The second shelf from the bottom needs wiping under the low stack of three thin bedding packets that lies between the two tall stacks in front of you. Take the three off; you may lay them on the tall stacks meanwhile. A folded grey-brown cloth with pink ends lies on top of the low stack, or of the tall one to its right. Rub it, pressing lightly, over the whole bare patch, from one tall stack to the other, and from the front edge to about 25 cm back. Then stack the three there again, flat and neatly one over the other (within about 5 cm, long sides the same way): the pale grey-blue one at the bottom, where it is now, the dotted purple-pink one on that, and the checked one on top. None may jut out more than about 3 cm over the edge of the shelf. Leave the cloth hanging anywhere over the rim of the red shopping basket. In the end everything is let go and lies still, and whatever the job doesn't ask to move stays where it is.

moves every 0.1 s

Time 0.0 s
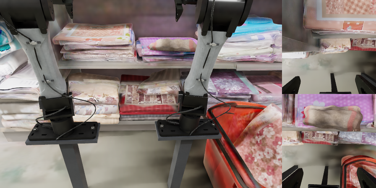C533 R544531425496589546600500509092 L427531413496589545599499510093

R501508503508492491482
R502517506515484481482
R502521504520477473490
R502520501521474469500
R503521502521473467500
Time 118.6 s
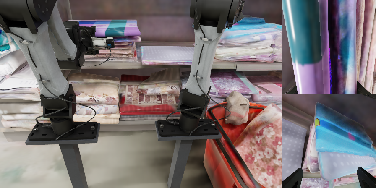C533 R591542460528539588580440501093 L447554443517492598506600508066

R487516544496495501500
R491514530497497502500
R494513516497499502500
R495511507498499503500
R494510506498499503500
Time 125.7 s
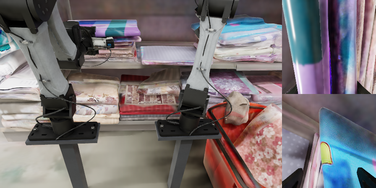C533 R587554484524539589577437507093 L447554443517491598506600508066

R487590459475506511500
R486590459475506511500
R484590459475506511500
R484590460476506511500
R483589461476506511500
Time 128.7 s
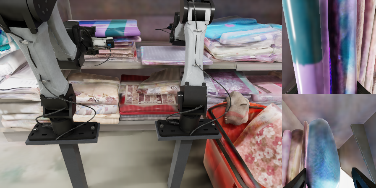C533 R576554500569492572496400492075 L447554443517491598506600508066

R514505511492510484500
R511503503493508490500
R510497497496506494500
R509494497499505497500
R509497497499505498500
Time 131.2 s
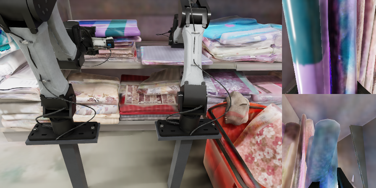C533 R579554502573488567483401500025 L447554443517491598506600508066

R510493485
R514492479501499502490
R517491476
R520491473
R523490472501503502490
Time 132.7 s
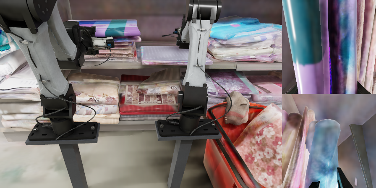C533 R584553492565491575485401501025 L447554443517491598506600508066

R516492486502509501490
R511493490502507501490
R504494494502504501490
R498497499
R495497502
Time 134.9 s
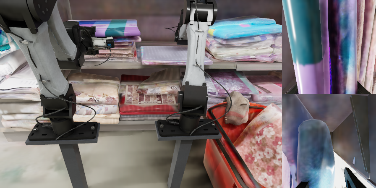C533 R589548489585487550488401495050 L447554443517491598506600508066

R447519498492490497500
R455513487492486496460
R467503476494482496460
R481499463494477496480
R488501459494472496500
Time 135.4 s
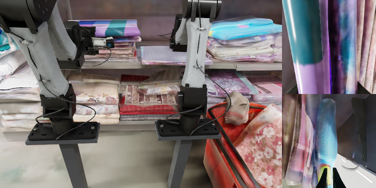C533 R581552472581490557489401500011 L447554443517491598506600508066

R493503457495468496500
R492504459496465496500
R490506464495463496500
R488507468494462497500
R492509481494462497500
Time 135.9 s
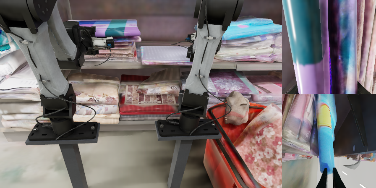C533 R591550444568490573488401498011 L447554443517491598506600508066

R496512492494461497500
R505517507492462498500
R509520516491462498500
R513521523492463499500
R517517525493463499500
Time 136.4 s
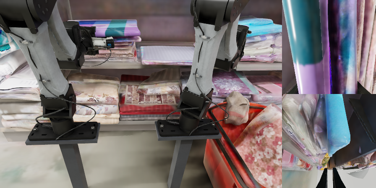C533 R609554437550494586490401499011 L447554443517491598506600508066

R501511524495468498500
R484507522497474497500
R475508521497478498500
R479509518497483498500
R483509516496486499500
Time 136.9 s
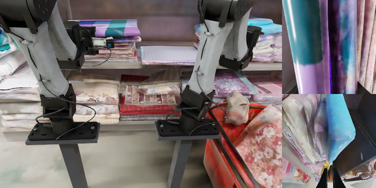C533 R611554440537494593490401497011 L447554443517491598506600508066

R485509515497487499500
R486507513497488498500
R488506510497491498500
R490502506498493498500
R493501504499495499500
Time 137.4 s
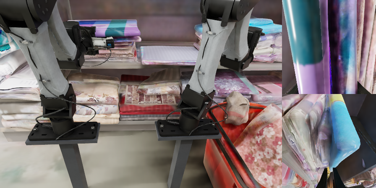C533 R609556442529495595489401499011 L447554443517491598506600508066

R495501503
R497501502
R499501501
hold
hold
hold
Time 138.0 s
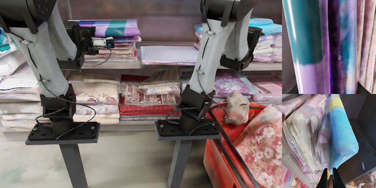C533 R607556443527495596488401499011 L447554443517491598506600508066

R498493499498498500540
R496486498496495500540
R493474498497493497534
R491462497500491494515
R493469504501494494500
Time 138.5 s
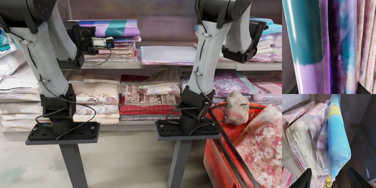C533 R605553445519504598492400505064 L447554443517491598506600508066

R496479510501496495500
R497487516501499496500
R497492521
R500498515
R504501506
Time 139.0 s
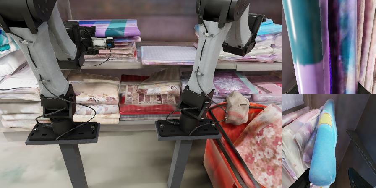C533 R603549451514502599489401504064 L447554443517491598506600508066

R506499500500503500500
R505499499
R504499499
R504499499
R504499499
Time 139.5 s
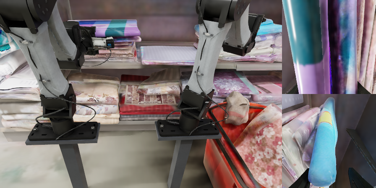C533 R603549451515502599488401504064 L447554443517491598506600508066

R503499499
R502499499
hold
hold
hold
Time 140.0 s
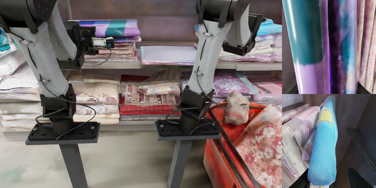C533 R604549451516502599488401504064 L447554443517491598506600508066

R501500497501500500483
R501501494501500500483
R500502492500500500491
R501503490
R500503491500500500460
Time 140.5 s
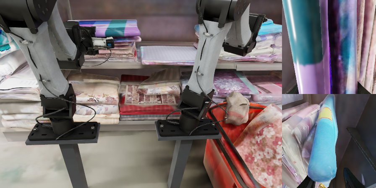C533 R605548450517502598488401504037 L447554443517491598506600508066

R498503492500499500460
R497506493499499501475
R497508494499499502478
R497508494499499502478
R497508494499499501478
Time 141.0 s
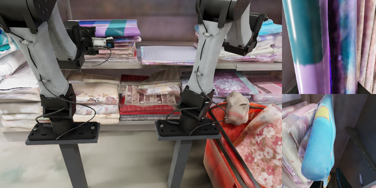C533 R605547450517501599487401503023 L447554443517491598506600508066

R498508502499501501490
R499507512499503501490
R500506520499504501490
R502506527500505501490
R503506532500506501490
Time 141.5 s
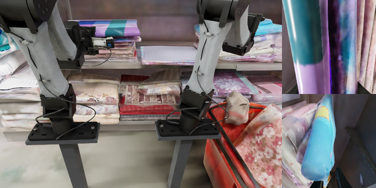C533 R605548453519500598487401503023 L447554443517491598506600508066

R504506534500507501490
R505505533500508501490
R506505533500508501490
R507505524499507500490
R507505516499506500490
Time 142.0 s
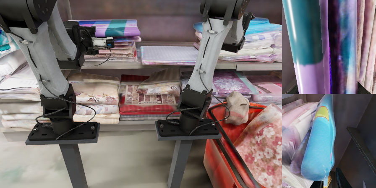C533 R604548463523500597488401503023 L447554443517491598506600508066

R507505510499505500490
R507504509499505500490
R507504509499505500490
R507504509499505500490
R507504509499504500490
R507504509499504500490
R513503510499505500490
R518502511499506500490
R523501512499507500490
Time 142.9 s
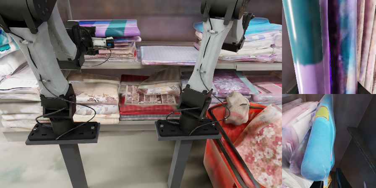C533 R605548464523500597488401503023 L447554443517491598506600508066

R525500512500507499490
R523500509500507499490
R520501505500507499490
R518501503500507499490
R518501503499507499490
R518501503500507499490
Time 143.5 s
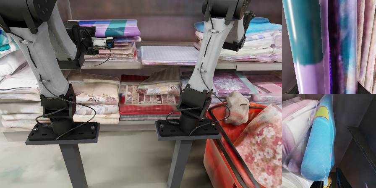C533 R606548466522500597488401503023 L447554443517491598506600508066

R518500503500507499490
R518501502500507499490
R517501502500507499490
R512501502500505499529 L501500500500500500460
R507501501500503500529 L500500500500500500460
R507501502499503500523 L500486498503500501460
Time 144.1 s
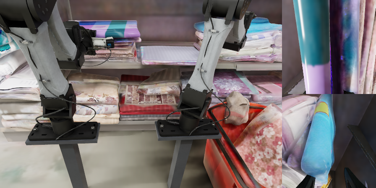C533 R608548466524500597488401503050 L447554443517492598506600507034

R502502504 L501472497505500503467
R502501504 L501458495508500504467
R502501504 L501445495512500505468
R502501487500501499515 L501448497513501505490
R502501471500501499515 L501451499515501504490
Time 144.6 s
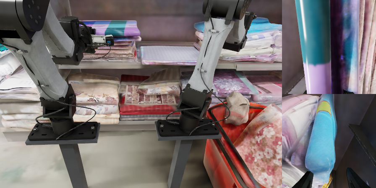C533 R609550463526502597490401505061 L447553441517497599506600502034

R501502459499503504507 L502452499516501504490
R498491457500503506500 L503453499515501505490
R498492463498507519528 L503453499515501504490
R500499469496511530528 L502452499516501504490
R504502473496516538514 L502454499515501504490
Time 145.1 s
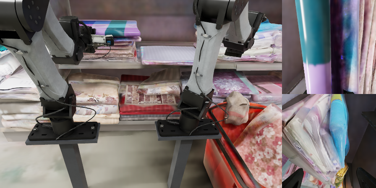C533 R608556447532522592517403517091 L447552441517497598504600503034

R509501474496521541500 L502455499514501503490
R515494476496524542500 L502458499513501501490
R518486478498526541500 L500467499511500500490
R518485479498526540500 L498483500506499499490
R517488480497526540500 L498498501
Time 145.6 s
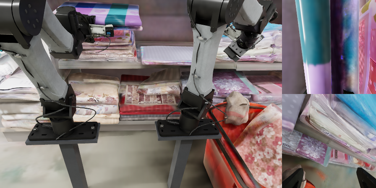C533 R609562433532560573575437519091 L448539441519483597502598517034

R516494481496526541500 L498509501497499499490
R516501482495525542500 L498510501497499499490
R515503484495524543500 L499508501
R514502486496523543500 L499508501
R511497496501516527500 L498508501
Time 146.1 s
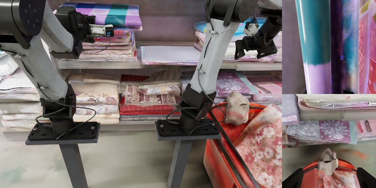C533 R613566422508585552600494495091 L448539441519483597502599517034

R508493506505509512500 L498508501
R502489509505503504500 L499508501
R501489509504501502500 L499508501
R502491508504500500500 L498507500
R502493508504500500500 L499506500
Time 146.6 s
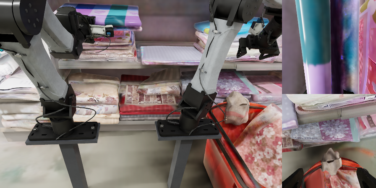C533 R613565422505585553599501489091 L448540442518484597502599516034

R501495507 L500505499
R502496505 L500505499
R501497504 L500505499
R501499503 L500503500
L501501500
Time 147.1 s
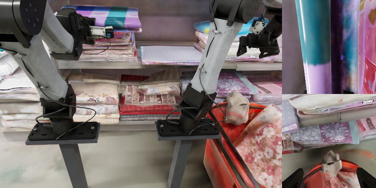C533 R614564424505583555599501488091 L448541441518485597502599515034

hold
hold
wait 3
L527500501499500502490
L555502503498500504490
L575502504497500506490
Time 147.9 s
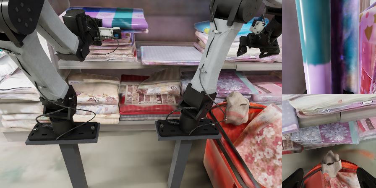C533 R614564424506583555599501488091 L459543441519487597502599513034

L581501507497500507490
L574491511500496507490
L567481513503491506490
L564475514504489505490
L563475514504489504490
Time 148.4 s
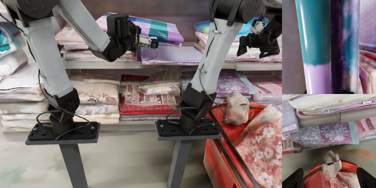C533 R614564424506583555599501488091 L496548442526496596491599506034

L562482513503490504490
L564491511501492505490
L561503509499494506490
L558510508498495506490
L551517506498496504490
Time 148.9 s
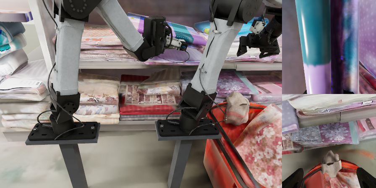C533 R614564424506583555599501488091 L523551445522498598485599505034

L544521505499496503490
L535526502499497500490
L530528500500497497490
L523529497499497494490
L520530496499498491490
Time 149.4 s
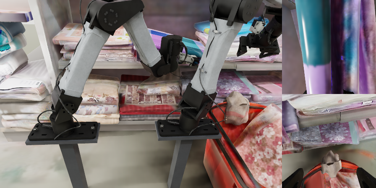C533 R614564424506583555599501488091 L536568444520500598485599503034

L514526498498498490490
L510524501497498489490
L507519504496498490490
L506519506496499492490
L505514505497500496490
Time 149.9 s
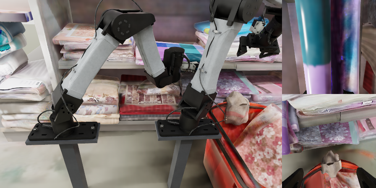C533 R614564424506583555599501488091 L538578444517500598500600500034

L505510504
L506506502498501502532
L506506502498501503532
L505507502498501504525
L502519499495502507500
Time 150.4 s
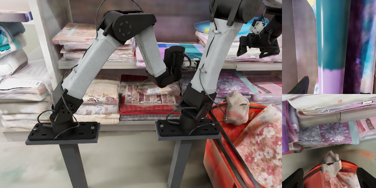C533 R614564424506583555599501488091 L539575445516497599505600502065

L502519499496502507500
L502518499496502506500
L503517479496502505528
L504516460497502504528
L497513446498500503513
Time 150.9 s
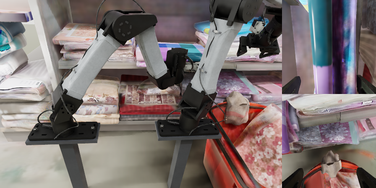C533 R614564424506583555599501488091 L542577438520500598502600500092

L490509442498498502500
L470499454498496502500
L453492464499494502500
R472503494496497500500 L437484474499494501500
R443507489493494500500 L427482481499495502500
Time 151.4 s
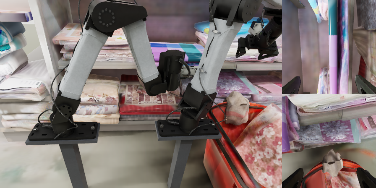C533 R610566422503585552599503490091 L531571420522500598502600500092

R421505485491491499500 L422481487499496502500
R416497485492491497500 L421482491499497502500
R418499483492492497500 L420485498498497503500
R420505481491494499500 L422489501498499504500
R426511482491496500500 L424490504498500503500
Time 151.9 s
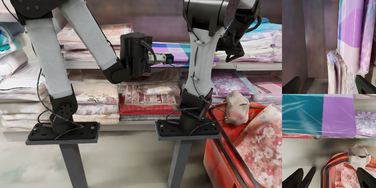C533 R575568417497590543600500507091 L499558418516499599502600500092

R432515485491498499500 L427492506498502503500
R442523490493500500500 L430493507498503502500
R450528493494502500500 L434493506498505501500
R460534500496505499500 L463503502498507502500
R466537503497506499500 L491511498498508501500
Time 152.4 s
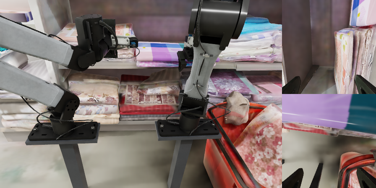C533 R551580416495593536599500516091 L470546420513495599505600504092

R481525500498507500500 L508523498495508503500
R494512496498507500500 L505528500494504505500
R501503498499506500500 L501528501493502504500
R500500499500503499500 L499527501494500504500
L499521500495500503500
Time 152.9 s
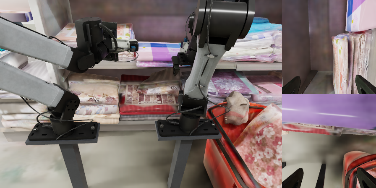C533 R547584416496594534599500511091 L471550420518499598502600501092

L499512500497499502500
L499504500
L499502500
L499502500
hold
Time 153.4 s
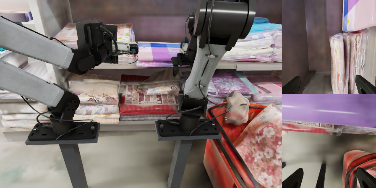C533 R547585416497594534600499510091 L472552420519500598501600499092

hold
hold
hold
hold
hold
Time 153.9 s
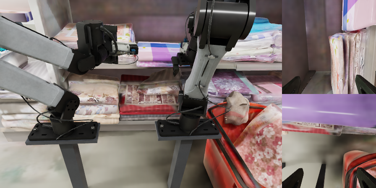C533 R547584416498594534600499510091 L471552420518501598501600499092

hold
hold
hold
R500500513
R500499527
R501498537500501501500
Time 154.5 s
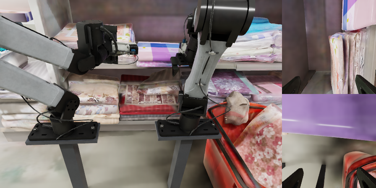C533 R547586419497594533599499511091 L471553420518501598501600499092

R502493544
R503491546503502500500
R502492546503501500500
R501491548504500500500
R500490549504500501500
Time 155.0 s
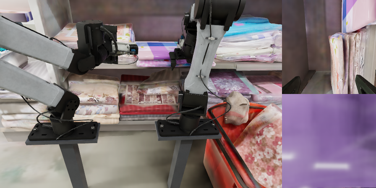C533 R547586434498594533600499509092 L471553420518501598501600499092

R500490549504500501500
R500489553506500500500
R499488552506500501500
R498488549506501501500
R497488547506501501500
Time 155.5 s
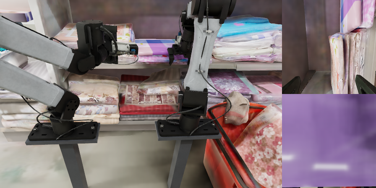C533 R547586449497594533599499510092 L471552420518501598501600499092

R496488548506501501500
R496488546506501501500
R495488543506500501500
R495488539506500501500
R495489537505500502500
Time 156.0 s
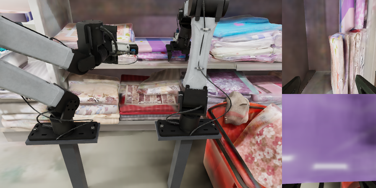C533 R547585460499594534600498509092 L471552420518501598501600499092

R495490530505500502500
R496491524505500502500
R498488501503500502500
R500484485502500501500
R501476470
